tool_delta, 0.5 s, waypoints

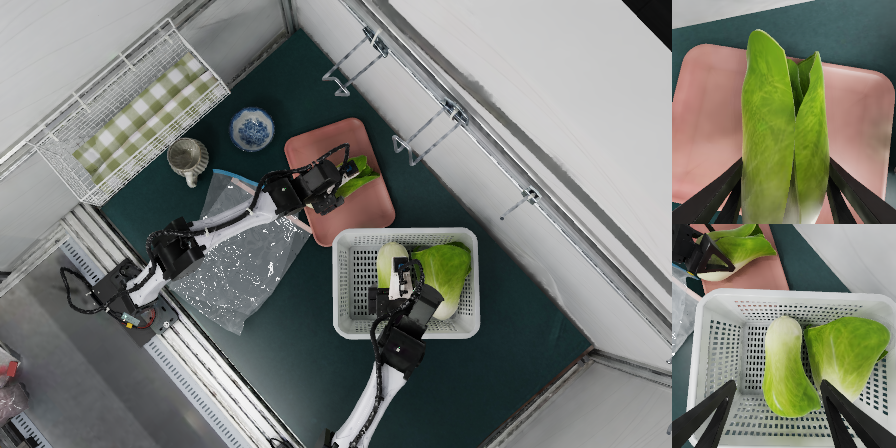R 127 1224 -28, -2 87 49, 100 0 3, 90. L -19 1340 223, 44 87 23, 48 -1 -88, 72. Camera 1398, -1 100 9, 100 1 0

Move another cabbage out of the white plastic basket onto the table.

R495511510499499503501 L498495501502501500460
